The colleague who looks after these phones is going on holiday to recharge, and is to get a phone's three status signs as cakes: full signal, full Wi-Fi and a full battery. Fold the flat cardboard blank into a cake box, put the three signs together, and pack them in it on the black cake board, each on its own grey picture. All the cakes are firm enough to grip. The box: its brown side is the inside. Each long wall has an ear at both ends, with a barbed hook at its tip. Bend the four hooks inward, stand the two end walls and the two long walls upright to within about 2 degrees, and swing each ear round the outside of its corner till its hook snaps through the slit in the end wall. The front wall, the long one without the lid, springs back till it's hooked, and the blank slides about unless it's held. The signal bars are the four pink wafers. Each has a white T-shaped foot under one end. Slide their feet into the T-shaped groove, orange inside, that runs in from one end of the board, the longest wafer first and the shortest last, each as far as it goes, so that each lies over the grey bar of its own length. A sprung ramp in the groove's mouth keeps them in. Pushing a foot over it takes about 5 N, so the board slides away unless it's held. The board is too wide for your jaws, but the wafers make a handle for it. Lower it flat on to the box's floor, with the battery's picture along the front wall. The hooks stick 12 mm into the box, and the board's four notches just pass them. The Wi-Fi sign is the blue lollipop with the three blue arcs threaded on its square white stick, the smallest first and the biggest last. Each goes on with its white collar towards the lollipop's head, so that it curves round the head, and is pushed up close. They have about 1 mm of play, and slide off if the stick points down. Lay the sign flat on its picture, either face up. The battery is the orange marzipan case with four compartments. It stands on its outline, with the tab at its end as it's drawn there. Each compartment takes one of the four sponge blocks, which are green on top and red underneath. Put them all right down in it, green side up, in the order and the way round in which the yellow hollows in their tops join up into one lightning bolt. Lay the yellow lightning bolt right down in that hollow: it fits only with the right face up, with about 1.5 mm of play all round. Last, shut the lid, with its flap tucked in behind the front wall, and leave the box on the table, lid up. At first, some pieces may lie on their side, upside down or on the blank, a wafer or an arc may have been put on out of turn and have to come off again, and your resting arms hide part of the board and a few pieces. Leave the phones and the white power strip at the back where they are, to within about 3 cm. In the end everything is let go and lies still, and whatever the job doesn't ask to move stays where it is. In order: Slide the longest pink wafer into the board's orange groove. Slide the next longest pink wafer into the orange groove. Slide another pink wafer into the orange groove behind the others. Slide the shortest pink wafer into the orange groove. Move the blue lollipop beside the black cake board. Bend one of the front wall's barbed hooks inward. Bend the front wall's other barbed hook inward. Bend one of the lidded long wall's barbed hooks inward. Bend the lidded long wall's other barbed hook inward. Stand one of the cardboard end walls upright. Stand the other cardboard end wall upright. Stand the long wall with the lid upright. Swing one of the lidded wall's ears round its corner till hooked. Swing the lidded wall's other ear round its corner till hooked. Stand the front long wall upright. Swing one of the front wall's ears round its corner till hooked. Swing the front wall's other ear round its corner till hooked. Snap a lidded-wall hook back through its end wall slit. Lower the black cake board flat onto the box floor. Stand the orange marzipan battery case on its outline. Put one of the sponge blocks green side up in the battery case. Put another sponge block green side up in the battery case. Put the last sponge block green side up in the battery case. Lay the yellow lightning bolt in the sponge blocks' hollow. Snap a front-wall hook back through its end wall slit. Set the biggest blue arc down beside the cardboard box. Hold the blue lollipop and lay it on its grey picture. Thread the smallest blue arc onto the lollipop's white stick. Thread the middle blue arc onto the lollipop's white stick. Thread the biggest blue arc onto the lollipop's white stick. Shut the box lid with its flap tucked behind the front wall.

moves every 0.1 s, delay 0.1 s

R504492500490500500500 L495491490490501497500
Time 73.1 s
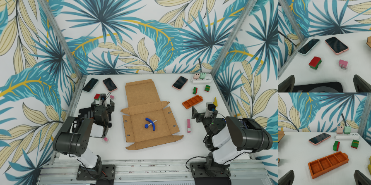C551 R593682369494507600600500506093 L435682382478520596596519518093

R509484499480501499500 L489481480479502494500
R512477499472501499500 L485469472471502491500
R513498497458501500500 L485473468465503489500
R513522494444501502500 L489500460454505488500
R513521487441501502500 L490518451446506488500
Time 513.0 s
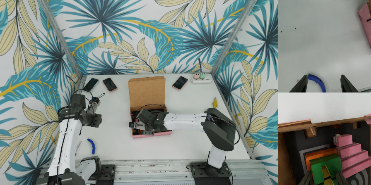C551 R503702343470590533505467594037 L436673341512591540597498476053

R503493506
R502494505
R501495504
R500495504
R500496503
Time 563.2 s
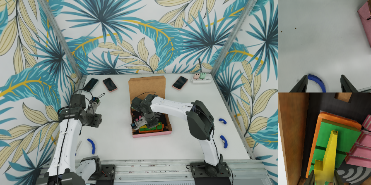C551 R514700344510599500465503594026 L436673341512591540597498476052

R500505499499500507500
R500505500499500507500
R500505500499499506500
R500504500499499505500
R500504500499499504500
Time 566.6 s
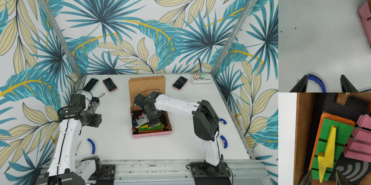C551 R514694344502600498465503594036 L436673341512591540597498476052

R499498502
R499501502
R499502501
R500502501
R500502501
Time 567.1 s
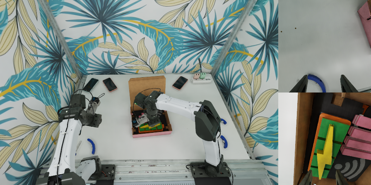C551 R514693344501600499465501594036 L436673341512591540597498476052

R500502500
R501502499
R501502499
R501502499
R501502499
R505492499499506499500 L522508502494495501491
R508482500499513499500 L545515504488490501491
R518483503499530500495 L559521506484487502488
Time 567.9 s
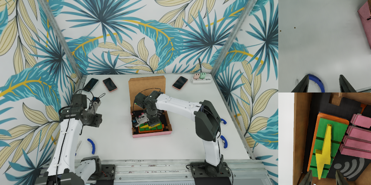C551 R514693344501600499468501595036 L440674340512592537597497475046

R526485507500545501495 L553520508484479503492
R534490509500556501494 L544516510487475504489
R538495509499562501500 L541513510488475504493
R535499508499564501495 L541513508488477504490
R532500507500565502500 L541514506488479503493
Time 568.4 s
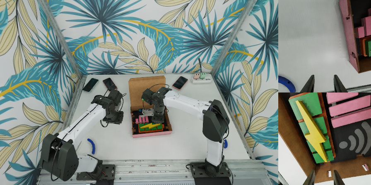C551 R525689347502600499523500597027 L465683343508598517599495487029

R530499508501565503495 L540514503487480504490
R530498509501565503500 L540515501487482504493
R529497510502566504494 L529521499489485503495
R529498509501566503500 L518528497491488503500
R522509507501554503500 L506522494494492502500
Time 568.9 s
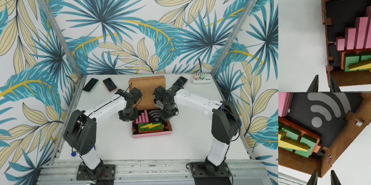C551 R539689350501600499586499551019 L483690347503600504600496505017

R515519506501542503500 L502513496497495502500
R507517504501525502500 L499507496498497502500
R501509505501514503500 L498506495497498502500
R497501507502507503500 L497506495497499502500
R497500505502504502500 L497506494497499502500
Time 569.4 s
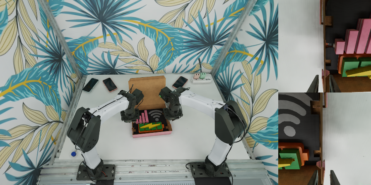C551 R545694351500600499599500512018 L484693347503600503599496511017

R498500503 L497506495497499503500
R500500502 L497505495498500502500
L498503496
L498501497
hold
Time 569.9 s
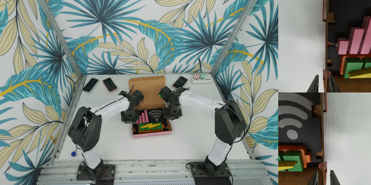C551 R544694352499600501600501509018 L483695346502600501599498511017

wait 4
R500507501 L500506500
R500515502 L501514500
R501521502 L502520501
R500523504 L504523504
R498519501 L505519503
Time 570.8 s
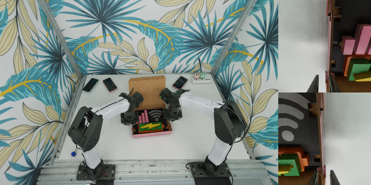C551 R545697351499600501600501508018 L482697344501600499599499511017

R497515497500498501500 L504520498
R498512494 L504520495
R498508493 L504519493
R498503494 L504519491
R497500494 L505520490
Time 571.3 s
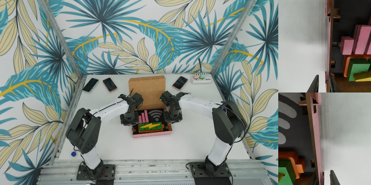C551 R546702350498600501600501508018 L483697344502600503599498511017

R497499494 L505520490496500501500
R497500495 L505520491496500500500
R498501495 L505520491495500500500
R498501495 L505520491495500500500
R498501495 L505520491495500500500
R498502495 L505520491495500500500
R499501500 L504519495495500500500
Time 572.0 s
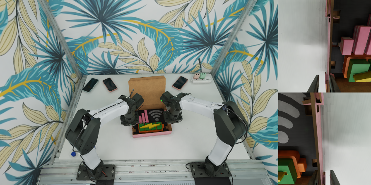C551 R545702350497600502600503509018 L483697344501600506599499511017

R500500505 L503518499494500500500
R500495508 L503513502494500500500
R500490510 L503508505495501500500
R500482511 L504498505496501499500
R500476510 L504488506497501498500
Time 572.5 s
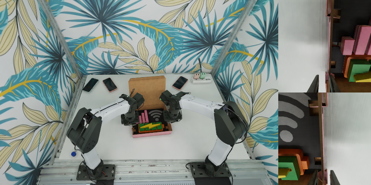C551 R544699351497600502600503509018 L483697344499600503599501511017

R502483507 L504488506498501498500
R503491505 L502490506
R504499502497500498500 L500495505
R503500504 L499498504
R501500506 L500498505
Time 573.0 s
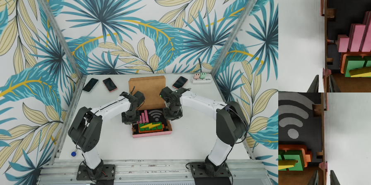C551 R544694351498600501600502509018 L484695344500600500599500510017

R500501507 L500498506
R500502506 L500498506
R500502503 L500499504
R500501502 L501499502
hold
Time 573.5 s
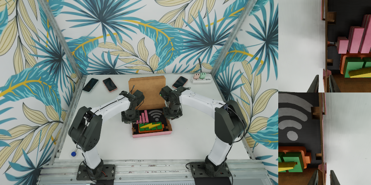C551 R544694353498600500600502509018 L484694346501600500599499510017

hold
hold
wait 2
R499490498500492499500
R499480496499485498500
R498482491498468496511
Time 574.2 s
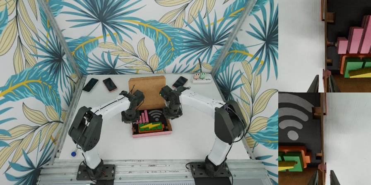C551 R544693353498600500599502512018 L484694346501600500599499510017

R499489485496453493511
R499498478494442490515
R499501478494436489509
R500501480494434490513
R501500482494433490509
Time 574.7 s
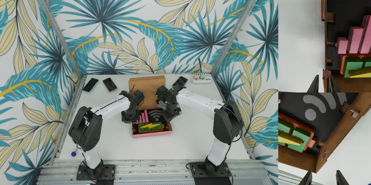C551 R542689348505600497576498564039 L484694346501600500599499510017

R502500483494433490514
R501500483494433490510
R502510486495444491508
R504521489496456492500
R506520492497473494500
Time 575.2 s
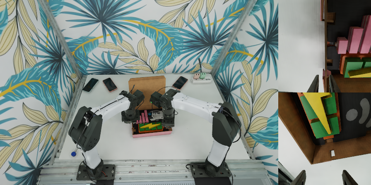C551 R540690342516599499510499599057 L484694346501600500599499510017

R504513497499484497500
R501506499500491498500
R502505498500495498500
R503505496500497498500
R503505495
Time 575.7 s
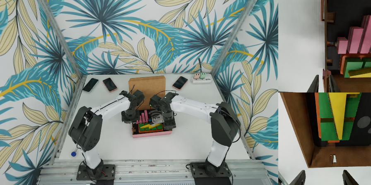C551 R541693342518598501493500600057 L484694346501600500599499510017

R502504496
R501501498
hold
hold
hold
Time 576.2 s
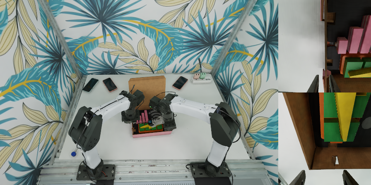C551 R541694341520598501491501600057 L484694346501600500599499510017

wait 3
R501504498
R501508497
R501511497
R499510500500501501500
R498510502
R497511502
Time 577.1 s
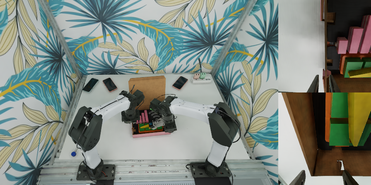C551 R542698340521598500491502600057 L484694346501600500599499510017

R498513502
R499514501
R499511501
R499508501
R499505501
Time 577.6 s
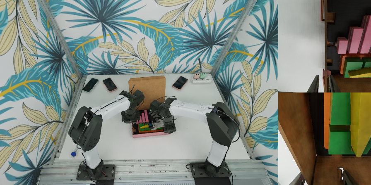C551 R542701340520598501491501600057 L484694346501600500599499510017

R500504501
R500504501
R500504500
R500503500
hold
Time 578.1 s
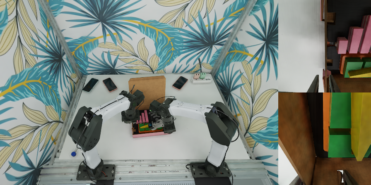C551 R542702340520598501491501600057 L484694346501600500599499510017

hold
R500500500500501500493
R500500500500501500493
hold
hold
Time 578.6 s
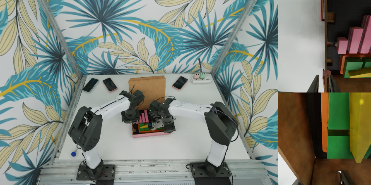C551 R542702340520598501491501600051 L484694346501600500599499510017

hold
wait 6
R500499499500500500492
R500499499500500500492
R501499500500500500495
hold
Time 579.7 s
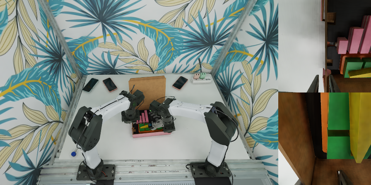C551 R542702340520598501492501600046 L484694346501600500599499510017

hold
hold
hold
hold
hold
hold
hold
hold
hold
hold
R500499500500499500495
R500499500500499500505
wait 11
R500500500500500500514
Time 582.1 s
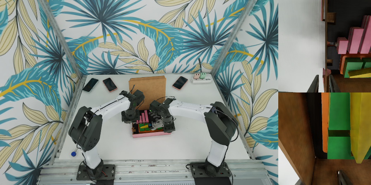C551 R542702340520598500491501600045 L484694346501600500599499510017

hold
R499500501500500500496
R499500502501500500490
R499500502
hold
